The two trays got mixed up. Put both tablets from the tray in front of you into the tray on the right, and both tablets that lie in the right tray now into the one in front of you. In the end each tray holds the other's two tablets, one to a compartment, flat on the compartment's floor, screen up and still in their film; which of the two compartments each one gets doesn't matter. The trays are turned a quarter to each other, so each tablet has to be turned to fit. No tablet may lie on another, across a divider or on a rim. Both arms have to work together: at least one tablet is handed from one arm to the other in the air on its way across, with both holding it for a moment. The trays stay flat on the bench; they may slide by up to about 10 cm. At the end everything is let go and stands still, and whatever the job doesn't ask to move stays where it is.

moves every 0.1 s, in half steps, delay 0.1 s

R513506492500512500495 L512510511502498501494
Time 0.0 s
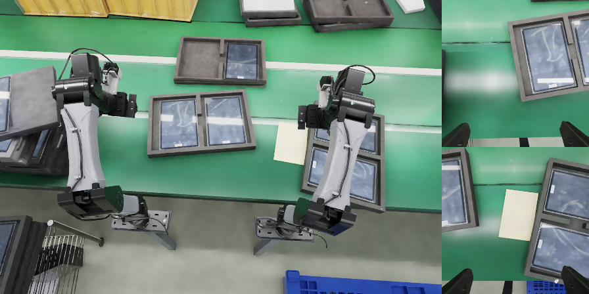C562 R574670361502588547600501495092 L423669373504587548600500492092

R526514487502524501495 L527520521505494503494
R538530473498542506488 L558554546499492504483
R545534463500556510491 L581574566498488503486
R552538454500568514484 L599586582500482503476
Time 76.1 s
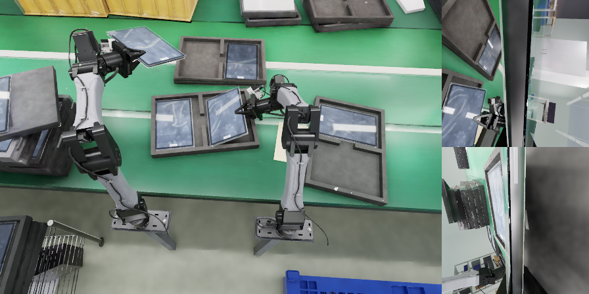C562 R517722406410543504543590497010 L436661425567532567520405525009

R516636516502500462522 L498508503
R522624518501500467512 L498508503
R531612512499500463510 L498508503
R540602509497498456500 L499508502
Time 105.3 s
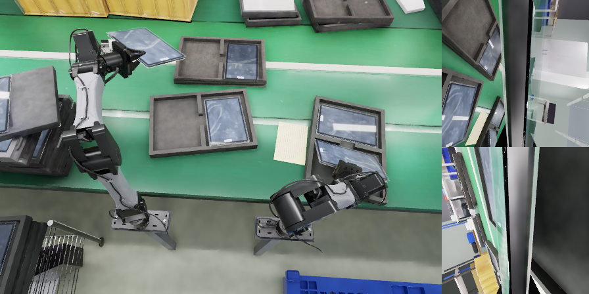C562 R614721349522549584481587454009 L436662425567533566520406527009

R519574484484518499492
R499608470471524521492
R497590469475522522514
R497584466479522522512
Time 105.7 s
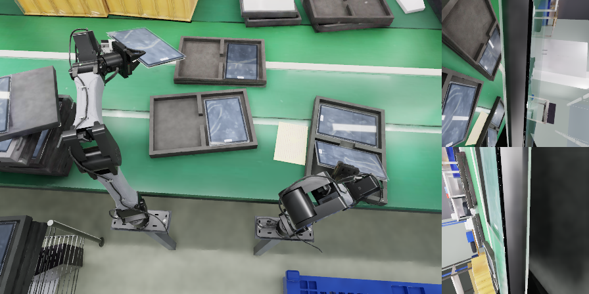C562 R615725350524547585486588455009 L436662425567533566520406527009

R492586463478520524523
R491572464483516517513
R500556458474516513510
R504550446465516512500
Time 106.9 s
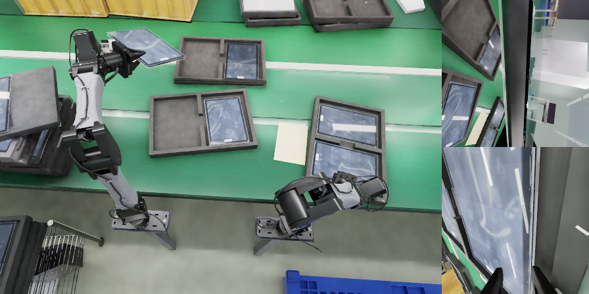C562 R611733337519575564476567429029 L436662425567533566520406527009

R456476462445504533479
R473464508419502536483
R494474550404502533488
R511504544396516530500
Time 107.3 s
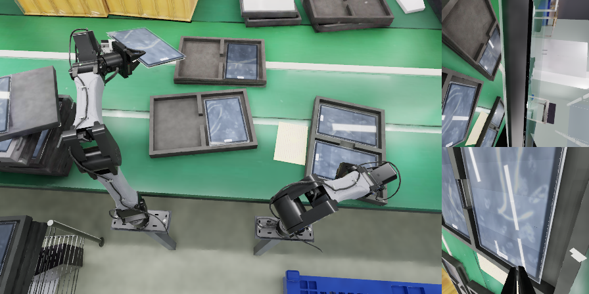C562 R611720343512583555481556419001 L436662425567533566520406527009

R514544525394526526500
R518554515394526519500
R522560518395522514500
R526564523394518511500
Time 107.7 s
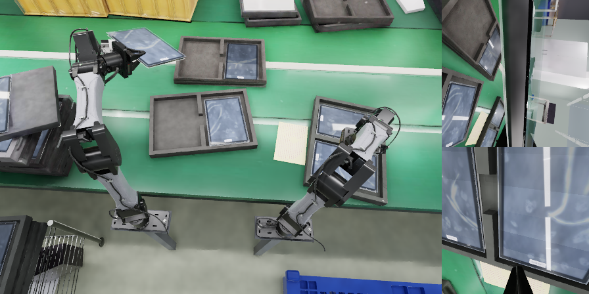C562 R617719366504596527480527406000 L436662425567533566520406527009

R519572501404516508500
R507578473411514508500
R497578432426514504500
R496576422440512502500
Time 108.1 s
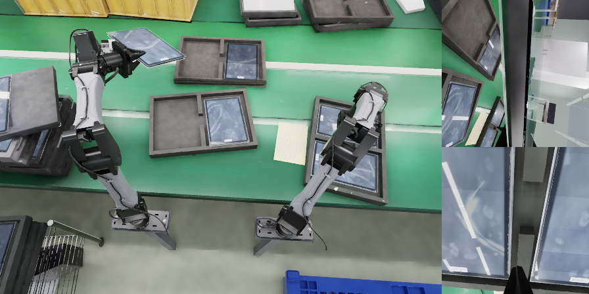C562 R621727383501600504478504402000 L436662425567533566520406527009

R502542435462510498500
R509512462481508496500
R509512462481506496500
R507514459479506495500
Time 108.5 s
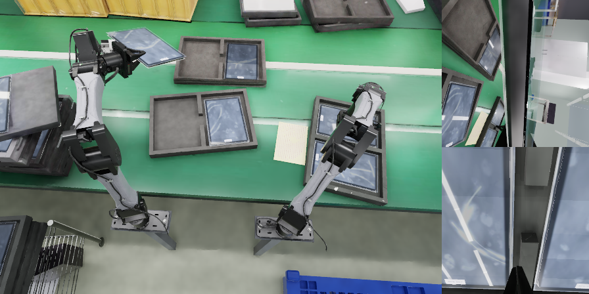C562 R622729384501600502477502403000 L436662425567533566520406527009

R505514455476506496500
R504514449473506496500
R504514446472506498500
R502514445471506497500
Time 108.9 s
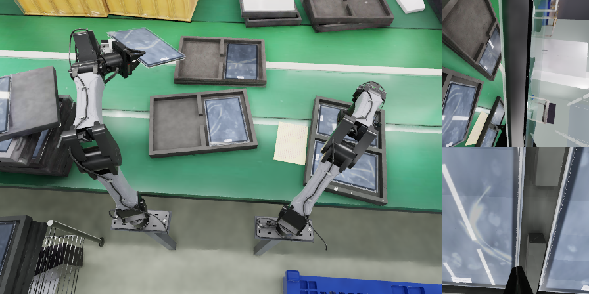C562 R622729385501600504477504403000 L436662425567533566520406527009

R502514445471506497500
R502514445471506497500
R503514443471506497500
R503514443471506497500
R501514447472506498500
R501514447472506498500
R501514447472506498500
R500500500500500500500
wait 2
R504502488494500498500
R504502483492502497500
R503502482491500496500
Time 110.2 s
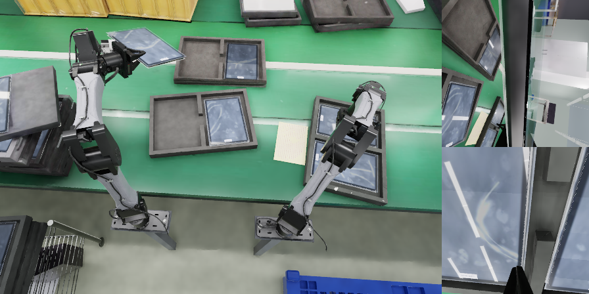C562 R622729387500600508477508403000 L436662425567533566520406527009

R503502482491500496500
R511500474490506490500
R521496463490514486500
R518506461489510488500
R513512458488506489500
R513526460487506491500
R512540462486506492500
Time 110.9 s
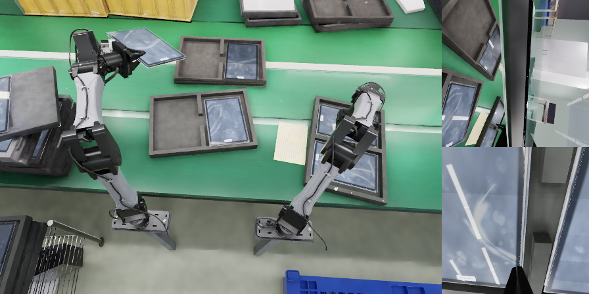C562 R622730386502600508476509403000 L436662425567533566520406527009

R512550465482504495500
R511558466481504496500
R510562465481504496500
R508576461478504499500
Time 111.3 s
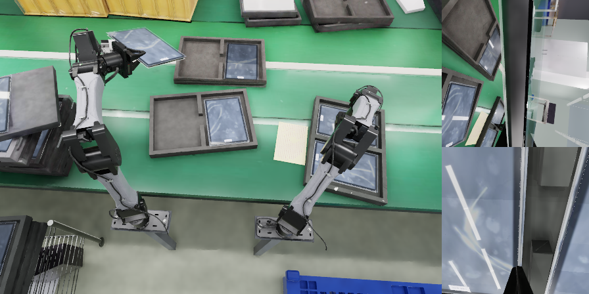C562 R622733386503600509476509403000 L436662425567533566520406527009

R504578459477504501500
R506572460478504499500
R501546467483504500500
R496528471484504501500
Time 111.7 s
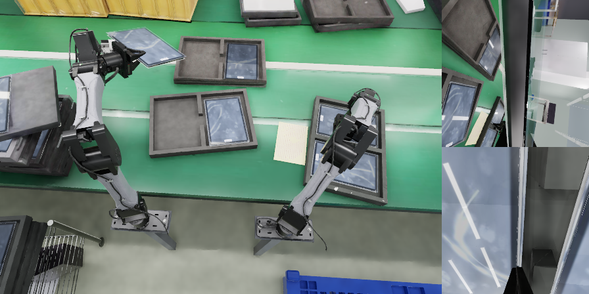C562 R622737386502600508476508403000 L436662425567533566520406527009

R496528471484504501500
R497530469484504501500
R497530469484504501500
R497530469484504501500
R499530470484504501500
R499530470484504501500
R498528472484504501500
R498528472486504500500
R498528472486504500500
R498528472486504500500
R498530472484504501500
R498528472484504501500
R498528472484504501500
R498520472480504501500
R499512470474504502500
R506494470481504496500
R514478466490504490500
R509484460490504493500
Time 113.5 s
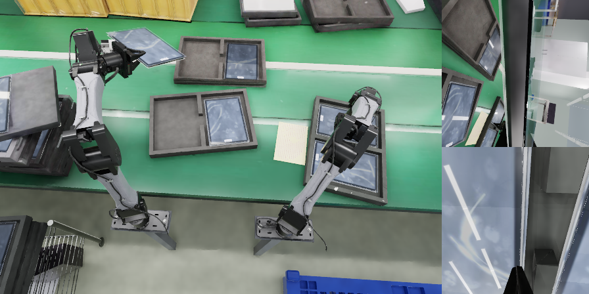C562 R623736386503600507475508404000 L436662425567533566520406527009

R503486458490502493500
R505502465489502495500
R506520467488502496500
R504540473484502499500
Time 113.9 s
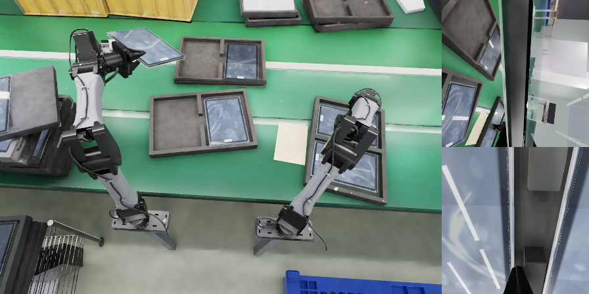C562 R622736384503600506475506404000 L436662425567533566520406527009

R499556477483502500500
R498558479483502500500
R498560479480502501500
R499536477484502501500
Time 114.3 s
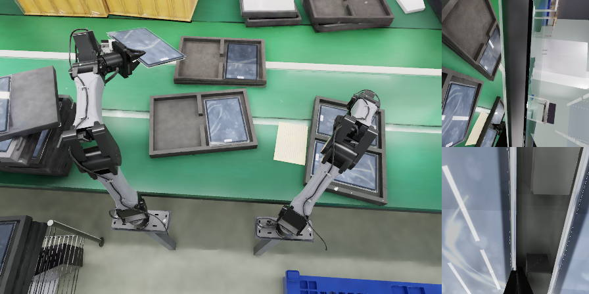C562 R623738384503600506474507404000 L436662425567533566520406527009

R499514477487502501500
R499514477487502501500
R496514478486502502500
R496514478487502501500
R496514478487502501500
R496516478487502501500
R496514478487502501500
R496514478486502502500
R496514478486502502500
R496516478486502502500
R496514478487502501500
R496514478487502501500
R496516478486502502500
R496516478486502502500
R496512485492502501514
R494510491496502499511
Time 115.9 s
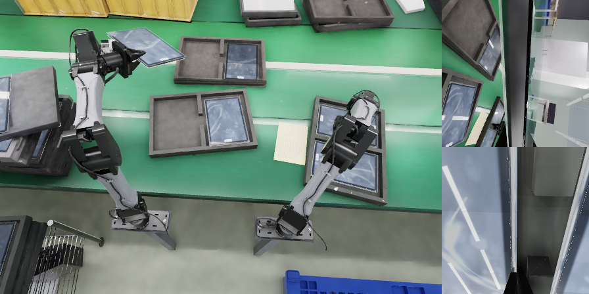C562 R623739385503600507474507404001 L436662425567533566520406527009

R495510494494500501519
R494510488489502502510
R496512485489502502515
R495512482486502502511
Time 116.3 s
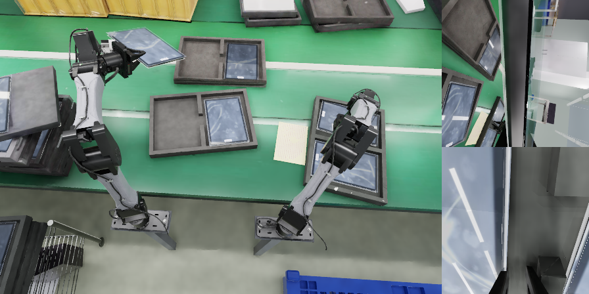C562 R623738387504599510474511404019 L436662425567533566520406527009

R495510479486502502515
R495510479486500502514
R495510479486500502514
R495510479486500502514
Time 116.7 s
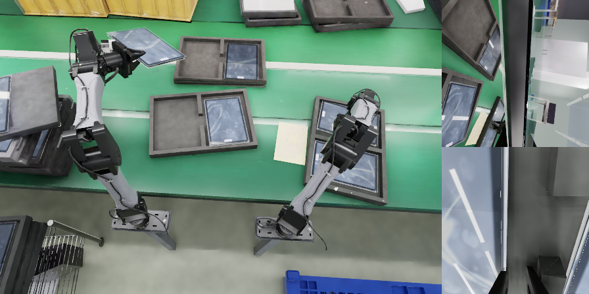C562 R623738387504599510473511404019 L436662425567533566520406527009

R495510482493500500496
R496506485500500497500
R496510488513500495481
R497508490524500490483
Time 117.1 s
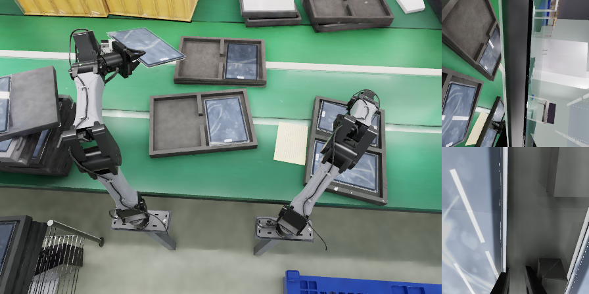C562 R623739386505599511473512404011 L436662425567533566520406527009

R498508496538498488500
R500508503545498488500
R502510504548498487500
R501512506545498488500
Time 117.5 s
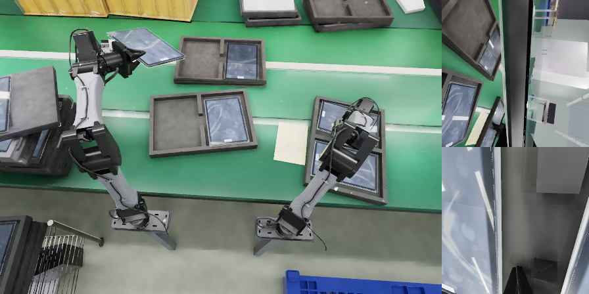C562 R623738386512594532474534409000 L436662425567533566520406527009

R503514510540498489500
R504516512533498491500
R504518512526498494500
R503514510525500493500
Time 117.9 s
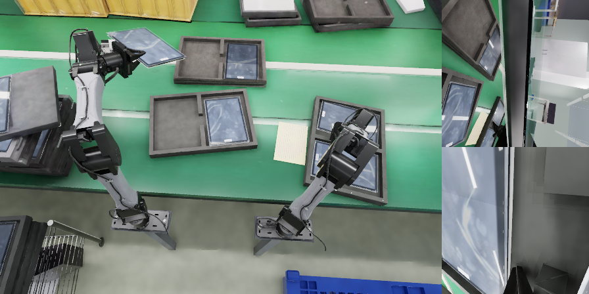C562 R623739388516584552477554419000 L436662425567533566520406527009

R503512507522500493500
R504512508521502495500
R502512504514502498500
R502512501511502498500
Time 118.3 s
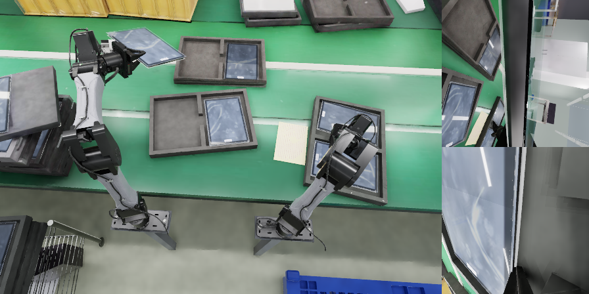C562 R623739390519577561480564426000 L436662425567533566520406527009

R502514501507500500500
R502514501
R500514500
R500514500
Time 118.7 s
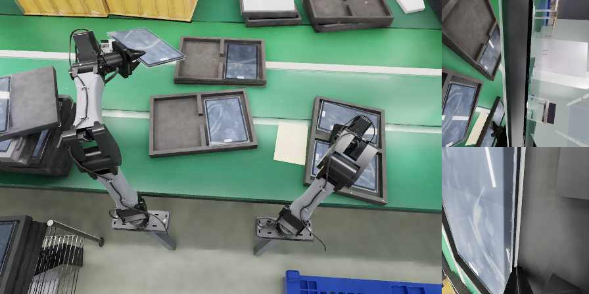C562 R624738390519575563480566427000 L436662425567533566520406527009

R500514500
R500514500
R500514500
R500516500
R500514500
R500514500
R500514500
R500514500
R500516500
R500516500
R500514500
R503504502506500499514
R507492505507498497507
R507488505510498497509
R501492506510498497505
R499488504510498497510
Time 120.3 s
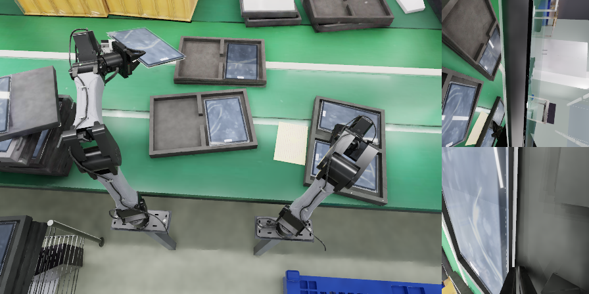C562 R624738390520575563480566428005 L436662425567533566520406527009

R499484504510498497510
R498480506511498498515
R498480506512498496511
R497480505512498496515
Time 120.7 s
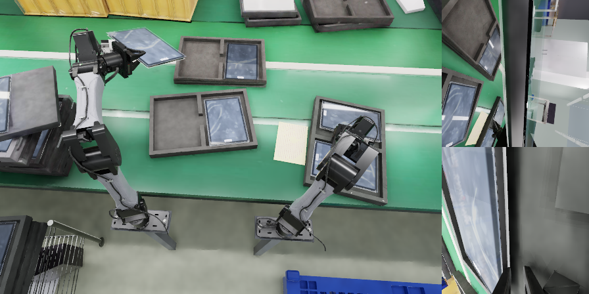C562 R625735389521573565480568430017 L436662425567533566520406527009

R493482507511496498511
R494480508511496498517
R495478511512496496512
R494476515512498496518
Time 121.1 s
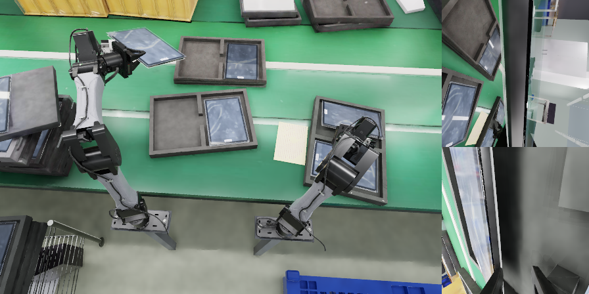C562 R626733388522571567481571432033 L436662425567533566520406527009

R496476519512498496513
R495474521511498495519
R497476522510498497513
R497478522507498497519
